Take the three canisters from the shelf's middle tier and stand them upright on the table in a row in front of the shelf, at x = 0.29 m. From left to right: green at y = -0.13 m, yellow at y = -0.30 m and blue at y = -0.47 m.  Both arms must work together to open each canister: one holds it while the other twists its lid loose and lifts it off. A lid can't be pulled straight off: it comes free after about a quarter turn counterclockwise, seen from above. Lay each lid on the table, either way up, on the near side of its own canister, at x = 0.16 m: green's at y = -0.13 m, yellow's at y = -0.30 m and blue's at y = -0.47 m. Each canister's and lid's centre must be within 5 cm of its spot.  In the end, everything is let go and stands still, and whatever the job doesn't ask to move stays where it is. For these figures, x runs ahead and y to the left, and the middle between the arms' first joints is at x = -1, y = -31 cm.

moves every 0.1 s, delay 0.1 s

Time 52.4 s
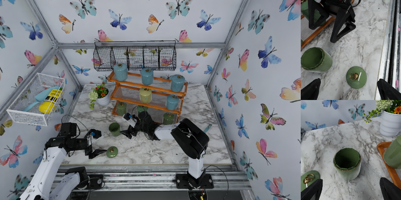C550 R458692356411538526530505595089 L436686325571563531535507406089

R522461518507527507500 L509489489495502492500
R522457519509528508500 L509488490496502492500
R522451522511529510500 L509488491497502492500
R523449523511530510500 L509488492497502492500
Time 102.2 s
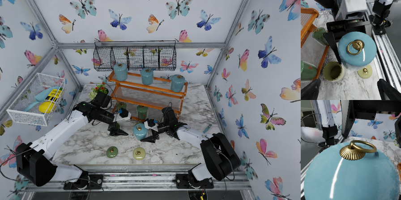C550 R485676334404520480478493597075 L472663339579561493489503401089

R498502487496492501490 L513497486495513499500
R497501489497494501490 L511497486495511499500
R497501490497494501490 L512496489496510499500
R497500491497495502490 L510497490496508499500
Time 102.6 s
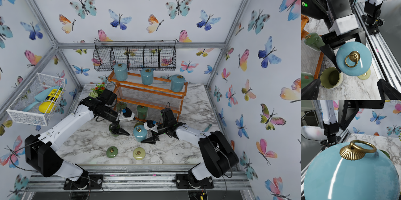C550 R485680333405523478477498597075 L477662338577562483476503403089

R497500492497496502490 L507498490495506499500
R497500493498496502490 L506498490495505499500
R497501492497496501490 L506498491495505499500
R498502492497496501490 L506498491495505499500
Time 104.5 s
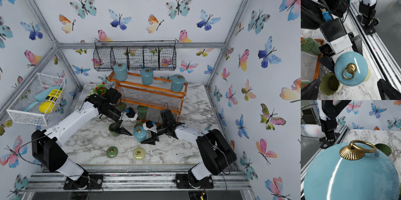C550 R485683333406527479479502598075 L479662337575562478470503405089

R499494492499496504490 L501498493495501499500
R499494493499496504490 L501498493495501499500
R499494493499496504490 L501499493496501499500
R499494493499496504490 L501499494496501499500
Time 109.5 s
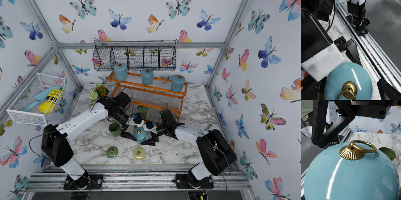C550 R485682331406524476475502597075 L487668331571562466457499410089

L500500500500500500460
L500499500500500500460
L500500500500500500460
L500500500500500500460
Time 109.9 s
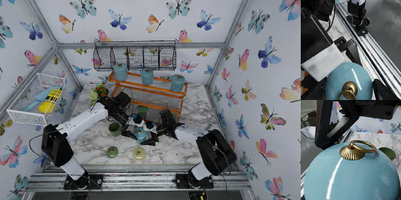C550 R485682331406524476475502597075 L487668331571562466457499410073

hold
L500500500500492500490
L501500501499484500490
L501500502500477500490
R499499502 L501498503500472501490
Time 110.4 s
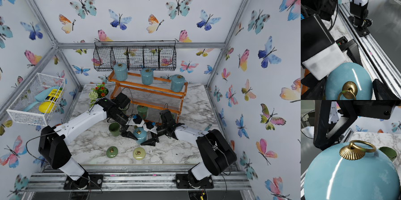C550 R485682330406524475474502597075 L487668331574561472465499406073

R499498503 L501498505501470501490
R499499504 L502498507500469500490
R500499505 L501499509500469500490
R500500505 L501499510500468500490
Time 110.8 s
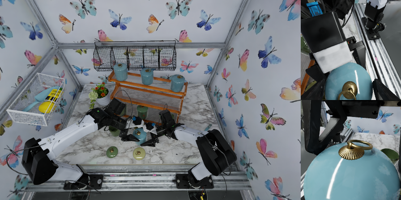C550 R484682329406523473473501596075 L487668330578562492490499400073

R500500505 L501499510501468500490
R500500506 L501500510501467500490
R500500506 L500500510501467500490
R500501506499503499490 L500500511501467499490
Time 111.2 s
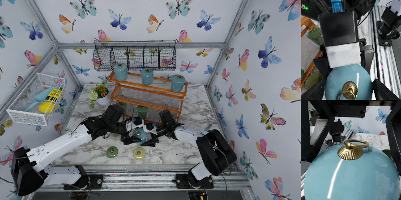C550 R484682329406522473472500596075 L487667330577563510514499401073

R500502507498503498490 L499501512501467499490
R500502507498503498490 L498501512502467499490
R500501508498503498490 L498500512502467498490
R499502508498504498490 L497499512502466498490
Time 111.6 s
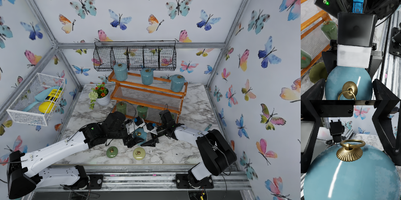C550 R485681329406521472471499596075 L488667330569565533543499410073

R499502508498504497490 L496498512502466498490
R499502507498504497490 L495497512502466498490
R499502508498504497490 L495495512503466498490
R499502508498504497490 L494494512502466498490
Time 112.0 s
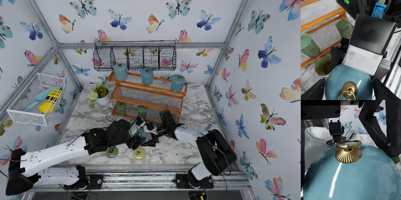C550 R485681329406521472471499596075 L488667331559565549564500423073

R499502508498504497490 L494492512503466498490
R499503508498504497490 L494490512503466497490
R499502507499503497490 L490485509503477497490
R499502507500503498490 L487479506503488495490
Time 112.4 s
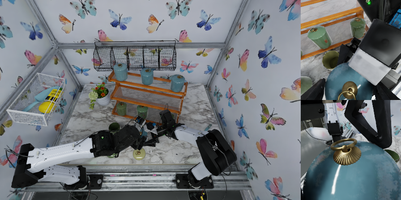C550 R485681329406521473472501596075 L488667331540566563583503444073

R499502507500503498490 L480475503503497495490
R499502507500503498490 L472471502504501496490
R498502507501503498490 L475475501504501497490
R498502507501503498490 L482483504504499498490
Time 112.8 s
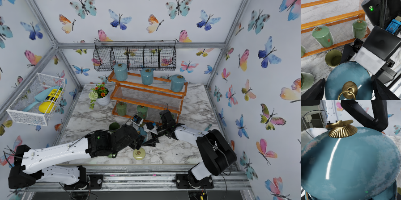C550 R485682329406521472472502596075 L483661330544564563582499443073

R499502507501503498490 L490494504503498500490
R499502508501503498490 L493498505502498500490
R499502508502503498490 L494497506503497500490
R499502507502503498490 L494496507503497499490
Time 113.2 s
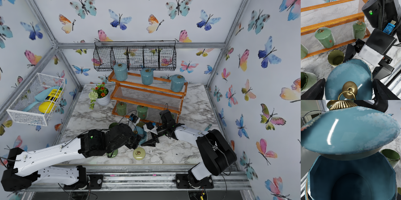C550 R485681329406521472472503596075 L482660330545564562581500441073

R499502507502503498490 L494496507503496499490
R499502507502503498490 L494496507503496499490
R499502507502503498490 L494496507503496499490
R499502507502503498490 L494496507503496499490
R499501507501502499490 L494496507503496499490
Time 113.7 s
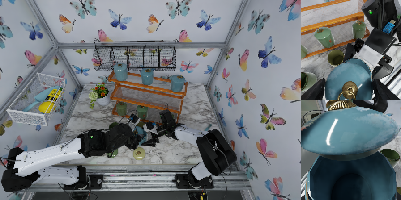C550 R485682330406522473473503596075 L482660330545565561581500441073

R499501506 L494496507503496499490
R499500504 L494495507503496499490
R499500503 L494496507503496499490
R499500503 L495496506503497499490
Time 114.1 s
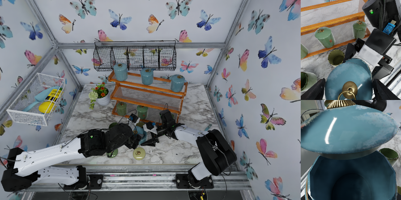C550 R485682330406523474474502596075 L482660330545565562581500441073

R499500503 L495496505503497499490
R499500503 L496496505503497499490
R499500503 L496496504503497499490
R499500503 L496496504503497499490
R499500503 L496496504503497499490
R499501502 L496496504503497499490
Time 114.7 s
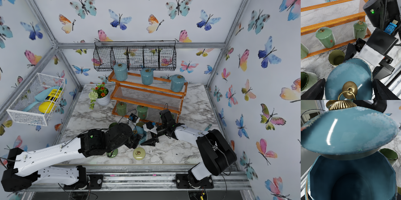C550 R485682330406522474474502596075 L482660330545565562581500442073

R499502502 L496496504503497499490
R500503501 L497496504503498499490
R500503501 L498497502502498498490
R500503501 L499497501
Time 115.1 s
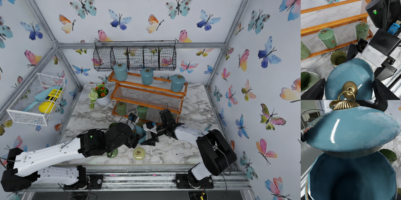C550 R484681331406522474474501597075 L481660331543563564582501443073

R500503501 L500498501
R500503501 L501498501
R500503501
R500503501 L501498500
R500503501
R500502501
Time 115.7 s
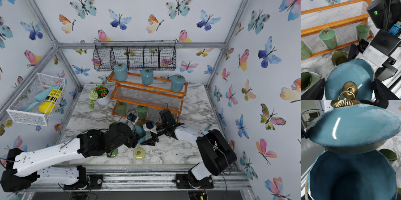C550 R484681331406523474474502597075 L481660331543563565583501444073

hold
hold
hold
hold
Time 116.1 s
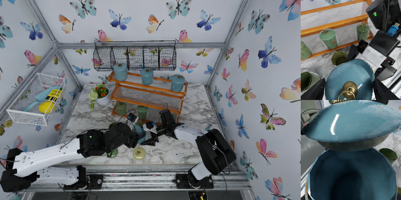C550 R484682331406523474474502597075 L481659331543563565583501444073

hold
hold
hold
R510500505500505500490 L496501492500504500490
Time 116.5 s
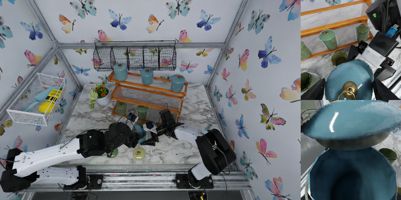C550 R484682331406523474474502597075 L481659331544562565583501444073

R520500510500510500490 L491501484500509500490
R532501515500515499490 L490503477500514500490
R539500514500518500490 L494505472500518501490
R530499509501513500490 L501507476499517502490
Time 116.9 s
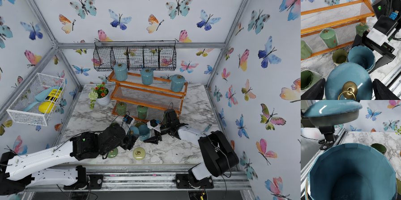C550 R491682336404523485485502599075 L477659328548561564580500440073

R528504508500514500490 L514519480499518502490
R528509509500515500490 L525529484499519502490
R529511508499515499490 L528531485499519501490
R527513510500516500490 L534529488500519500490
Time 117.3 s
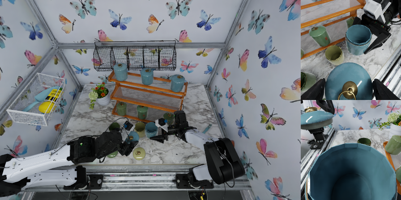C550 R501684341403523502502502600075 L478666323554562556571501430073

R524514510501516500490 L539526491501518497490
R524519509501517500490 L542527492501518497490
R523518510502517500490 L542529493501518497490
R522515512503517500490 L543526493501518496490
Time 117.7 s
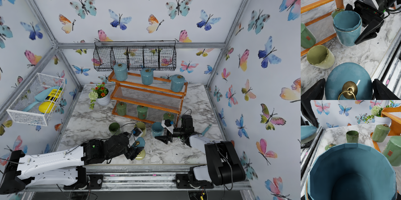C550 R510689344405524518520504598075 L486677322560564548561502421073

R521515512503516500490 L543524493501517495490
R519519511502515500490 L543524493501518494490
R516521510502513500490 L542525493501518494490
R514520508502511499490 L540524493501517495490
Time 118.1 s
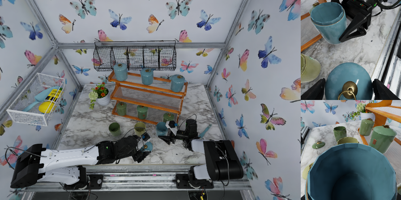C550 R516695348409525533535504594075 L496688321566564539550501414073

R511518506504509499490 L538522494501516495490
R508516505505507500490 L535518495501515495490
R506516502504506500490 L531515495501514495490
R504509501504504500490 L523507496501511495490
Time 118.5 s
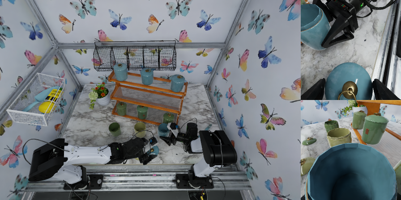C550 R519704350412526540543506590075 L506699319571564530539501408073

R503505501506503500490 L521504497501509495490
R502506500505502500490 L519503498501508495490
R502512498503502500490 L518506498501508497490
R502511497 L517507498500508498490
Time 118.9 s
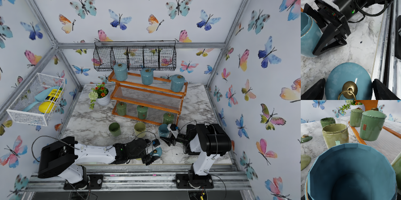C550 R520707351413525542544504590075 L509701319574562528534501406073

R501506497503502500490 L515504498500507497490
R501504497503502500490 L516501499500507497490
R501504496 L516499499500506496490
R501507496 L516500499500506497490
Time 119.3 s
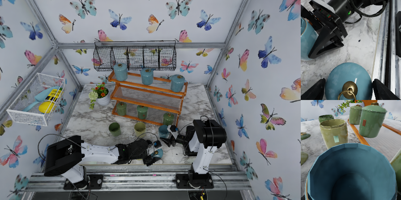C550 R520710351413524543545503589075 L511704318574562525531501405073

R501506495 L515499499500506497490
R501503495 L514497500500505497490
R501500496 L512496500500505497490
R501499496 L511495500500504497490
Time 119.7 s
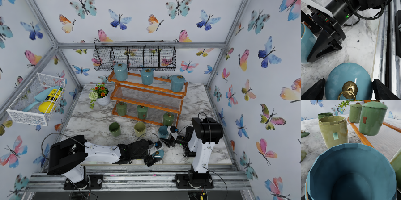C550 R520712351413524543545502589075 L512705318575561524530501405073

R501500495 L510496500500504498490
R501501494 L510497500500504498490
R501501494 L510497500500504498490
R501501494 L509497500500504498490
R501502494 L509497500500504498490
R501502494 L509497499500504498490
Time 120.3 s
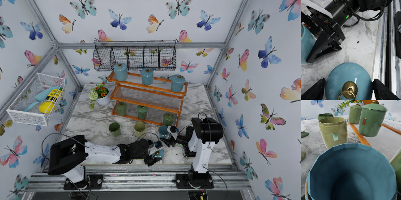C550 R520712351413523543545501589075 L513705318576561524530501404073

R501501496 L509497499500504498490
R501501497 L509497500500504498490
R501501497 L509497499500504498490
R500501497 L509497499500504498490
R500501497 L509498499500504498490
R500501497 L509498499500504499490
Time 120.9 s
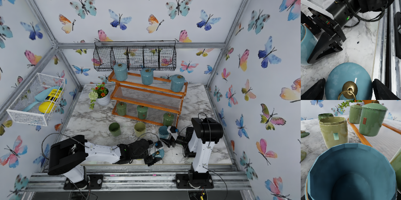C550 R520712351413523544545501589075 L513705318576561524529501404073

R500501496 L509498499500504499490
R500501496 L508498499499504499490
R500501496 L508498499499504499490
R500501496 L508498499499504499490
R500501496 L508498499499504499490
R500501497 L508498499499504499490
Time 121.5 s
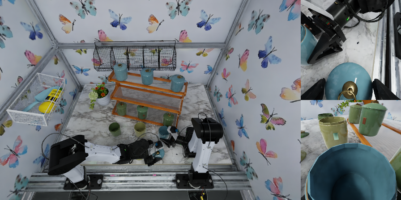C550 R520712351413524544546501589075 L513705318576560524529501404073

L507499499500503499490
L503501499
L501502499
hold
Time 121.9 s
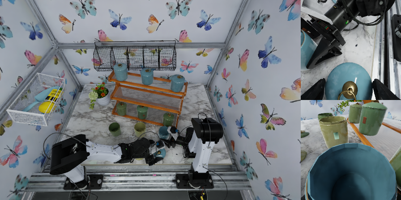C550 R521712350414524544546502589075 L515704318577560522527500404073

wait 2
R500502499
R500504499
R500504499500500500516
R500502500500500500516
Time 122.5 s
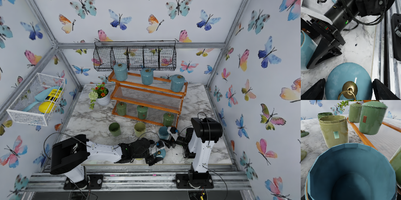C550 R521713350414524544546502589075 L515704318577560521526500404073

R500499501501500500514
hold
R505497496
R510493493
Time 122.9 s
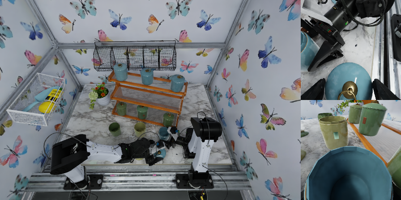C550 R521712351414523545546500589089 L515704318577560521526500404073

R518486489
R521482485498498500500
R523483480496497500500 L510505502
R522486475493496500500 L521510504
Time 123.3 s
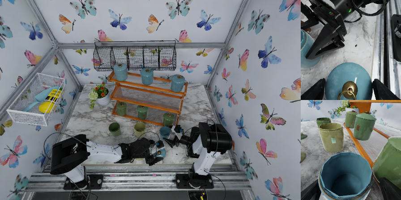C550 R529703351416521550550493586089 L515704318577560521526500404073

R520487472490495501500 L526516505
R517485471489494503500 L526518504
R514485470488494504500 L518518503
R512482470489494505500 L514519502
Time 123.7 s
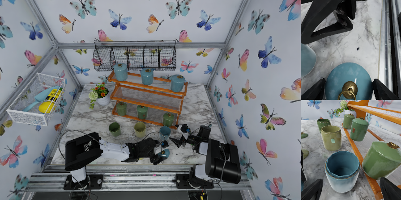C550 R536699348417524550550492586089 L522711321576561521526500403073

R508481471491494506500 L509515500
R504481473493495506500 L506511500
R497485476494495506500 L505503499
R492490479494496507500 L504499499
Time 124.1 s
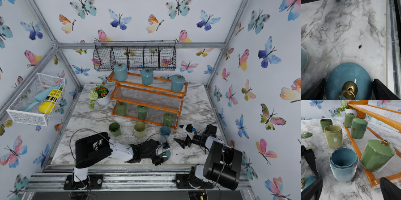C550 R541695345416527548548495587089 L524717322576561521526500403073

R491492484495497507500 L502503498
R494491490496498506500 L501507498
R496491493497499506500 L500508497500499500517
R496491494498499505500 L499506497499499501517
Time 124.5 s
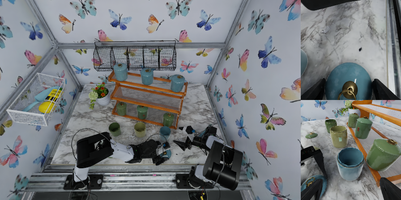C550 R540695342415527545546497589089 L525717322578558522526500403073

R497491495498499505500 L498507497499499502516
R497490495498499505500 L497507496
R497490495498499505500 L496495496
R497490496498500505500 L494483496
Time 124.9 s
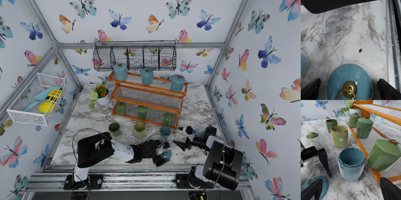C550 R540695342415527544545497589089 L525717322578558522526501403089

R498491497498500505500 L491474496
R498491497498500505500 L491467496
R498491496498500505500 L490469497
R498491496498500505500 L489479497499499503500
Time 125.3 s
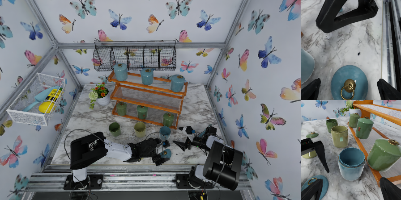C550 R540695342415527544545497589089 L525709322579557522526501403089

R497491496497500505500 L489489496498499504500
R497491496497500506500 L489492495498500504500
R497491496498500505500 L490492496498500504500
R497491496498500505500 L490490496499500503500
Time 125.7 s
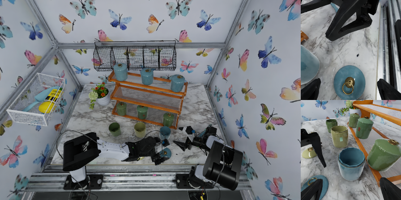C550 R540695342415527545545497589089 L523705321579558522526501403089

R497491496498500505500 L491489497
R497491496497500505500 L491488497
R497491496497500506500 L491490498
R497492496497500505500 L492493498
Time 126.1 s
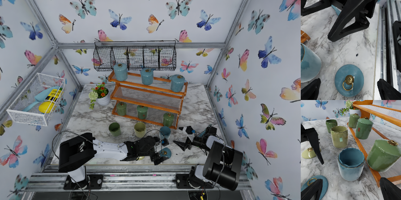C550 R540695342415526545546496589089 L522703321578558521526500403089

R497493496497500505500 L493496498
R498494496497500505500 L493497498
R498494496497500504500 L494497499
R498494496497500504500 L494497499
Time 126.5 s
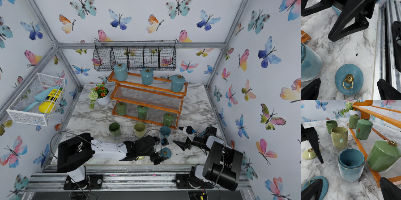C550 R540694342414526545546497589089 L522702321578559521526500403089

R498494496497500504500 L494497499
R498494496497499504500 L494496499
R498494497497499504500 L494496499
R498494497498500504500 L494496499
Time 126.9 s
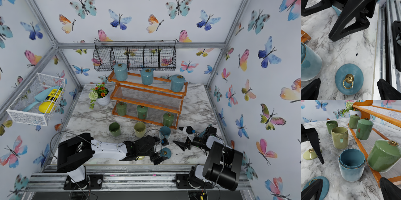C550 R540694341414526544545498589089 L521702321578559521526500403089

R498494498498500504500 L495496499
R498495497498500504500 L495496498
R498495497498500504500 L495497499
R498495497498500504500 L496498499
